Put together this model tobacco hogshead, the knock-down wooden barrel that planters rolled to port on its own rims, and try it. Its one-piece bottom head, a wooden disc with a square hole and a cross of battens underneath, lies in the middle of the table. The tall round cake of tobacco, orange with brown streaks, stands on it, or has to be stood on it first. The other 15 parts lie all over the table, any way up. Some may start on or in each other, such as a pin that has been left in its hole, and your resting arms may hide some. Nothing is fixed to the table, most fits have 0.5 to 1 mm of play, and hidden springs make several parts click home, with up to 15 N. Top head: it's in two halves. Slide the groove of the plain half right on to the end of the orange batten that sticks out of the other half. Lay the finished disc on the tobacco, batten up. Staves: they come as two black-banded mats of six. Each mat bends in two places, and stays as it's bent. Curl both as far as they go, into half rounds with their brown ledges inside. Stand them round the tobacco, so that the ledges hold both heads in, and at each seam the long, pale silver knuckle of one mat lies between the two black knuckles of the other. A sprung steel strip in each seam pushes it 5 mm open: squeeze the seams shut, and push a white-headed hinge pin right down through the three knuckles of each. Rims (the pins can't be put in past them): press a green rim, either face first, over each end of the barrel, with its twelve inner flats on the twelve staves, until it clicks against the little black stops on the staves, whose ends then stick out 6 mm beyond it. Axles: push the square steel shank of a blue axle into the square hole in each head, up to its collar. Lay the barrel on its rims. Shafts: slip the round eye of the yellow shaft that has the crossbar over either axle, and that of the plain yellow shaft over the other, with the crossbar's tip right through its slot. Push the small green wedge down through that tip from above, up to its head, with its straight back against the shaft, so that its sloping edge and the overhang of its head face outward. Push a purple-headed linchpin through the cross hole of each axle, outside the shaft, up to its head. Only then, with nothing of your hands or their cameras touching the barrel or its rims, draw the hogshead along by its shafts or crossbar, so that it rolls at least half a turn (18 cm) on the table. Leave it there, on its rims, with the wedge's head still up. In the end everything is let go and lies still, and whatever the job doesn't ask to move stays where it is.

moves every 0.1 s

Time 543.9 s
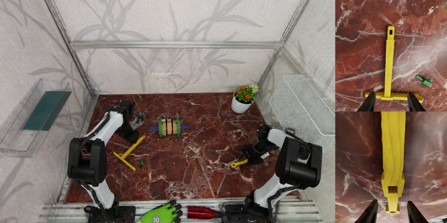C551 R600721339469595492526501403041 L454703364507600505583497444044

R496504500 L497510497494505505500
R498502500 L497509495494505505500
L497511496494505505500
L498513497493504505500
L498511498494504504500
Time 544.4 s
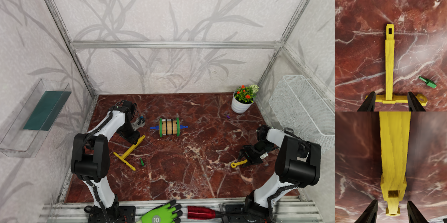C551 R599722339468594491526500403041 L454706364505600501581496441044

L498510499495504504500
L498510498495504504500
L498508498496503504500
R500500500500500500460 L498505498496503504500
R500500500500500500460 L498502498497502503500
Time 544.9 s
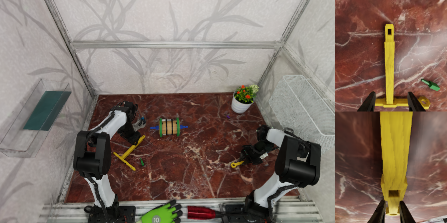C551 R599722339468594491526500403016 L454709365504600499580496440044

R500500500500500500482 L498502498497502503500
R500500500500500500489 L498502496497502503500
R500500500500500500489 L498502496497502503500
R500500500500500500489 L498502496497502503500
L499501497497501502500
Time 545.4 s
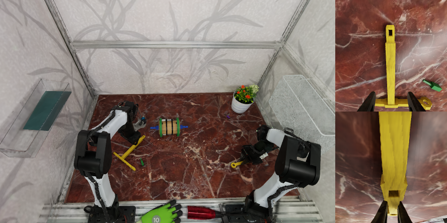C551 R599722339468594491526500403013 L454709365502600498579497438044

L499501497
L499500497
L499500497
hold
hold
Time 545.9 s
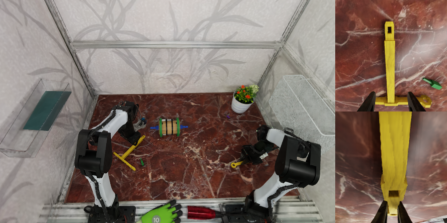C551 R599722339468594491526500403013 L454709365501600496579497438044

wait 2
R498490499500497500490 L500515501499500500500
R496480498500494499490 L501530502498500501500
R496479498501494499490 L501531502
R493473499502487498490 L500530500
R490470498504481498490 L500524500
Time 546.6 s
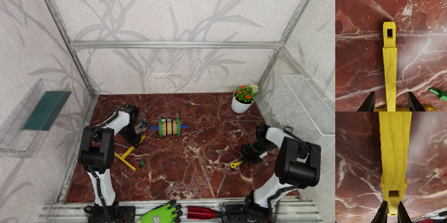C551 R597718338467594488532499405013 L454717365500600494578496438044

R484471496504475497490 L500520500
R480475493504473497490 L500520499
R478481491503472496490 L500515499
R478485491503472496490 L500510499
R479488492504473496490 L500507499
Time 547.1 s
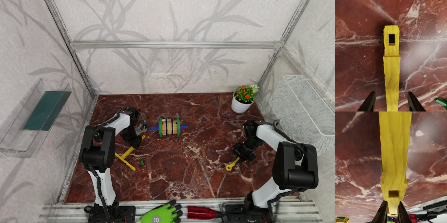C551 R586713335473594481561501421013 L454721366501600495578497438044

R479489493505473496490 L500506497
R479490493505473497490 L500506497499500501460
R478491492504473497490 L500506496499500501460
R478492492503473497490 L500506496499500501476
R478492493504473497490 L500505496499500500485
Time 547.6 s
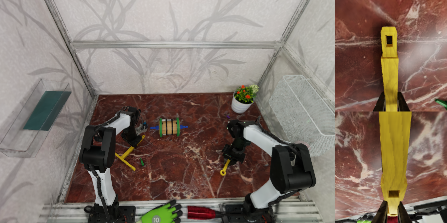C551 R574712332482595475584502446013 L454721366500600495578497438016

R478492494504473497490 L499505495498500500485
R479492496504473498490 L499505496498499500485
R478491498504473498490 L499505496
R478492498504473498490 L499505496
R477494497503473498490 L499505496
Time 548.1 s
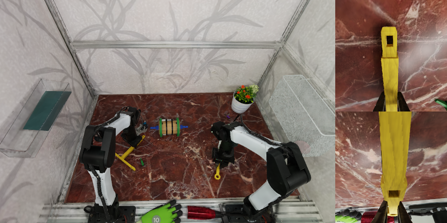C551 R563711328491596473597503477013 L454721366500600495578497438016

R478494497503473498490 L499505496
R477494498503473498490 L499505496
R477494498503473498490 L499505496
R477494498503472498490 L499505496
R477494497502473498490 L499505496
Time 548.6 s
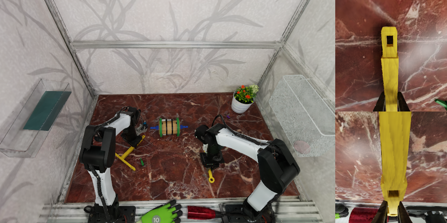C551 R552711325501596473599502511013 L454721366500600495578497438016

R477493498502472498490 L499505496
R476493498502472498490 L499505496
R477493498502472498490 L499505496
R477493497502472498490 L499505496
R477493497502472498490 L499505496
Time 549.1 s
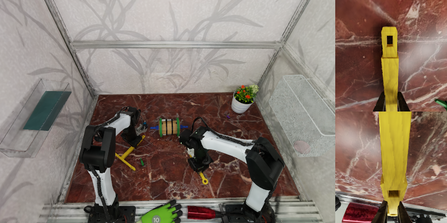C551 R540711322510596475590502543013 L454721366500600495579497438015

R477493497502472498490 L499505496
R477493498502472498490 L499505496
R477493498502472498490 L499505496
R477493498501471497490 L499505496
R477493498501471497490 L499505496
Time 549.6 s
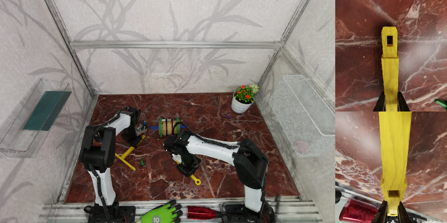C551 R528710320518596480571501571013 L454721366500600495579497438015

R478493497501471497490 L499505496
R478493497501471497490 L499505496
R478492497501471497490 L499505496
R478492498501471497490 L499505496
R478492497501471496490 L499505496
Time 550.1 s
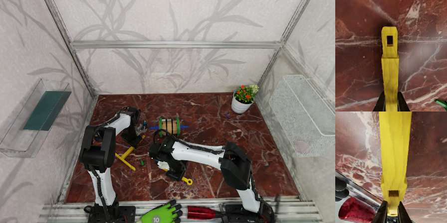C551 R516710317524596487543501590013 L454721366500600495579497438015

R479492498501471496490 L499505496
R478493497501470495490 L499505496
R479493497501470495490 L499505496
R480496498501470495490 L499505496
R481498498501470495490 L499505496
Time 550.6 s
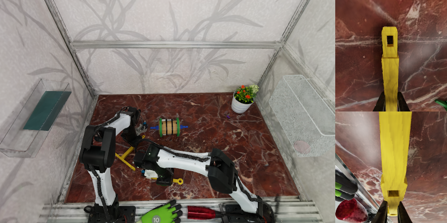C551 R504711314528596496511501599013 L454721366500600495579497438015

R484504499501470494490 L499505496
R486508500501471494490 L499505496
R493505502501478495490 L499505496
R497506504502483496490 L499505496
R499506506502486497490 L499505496
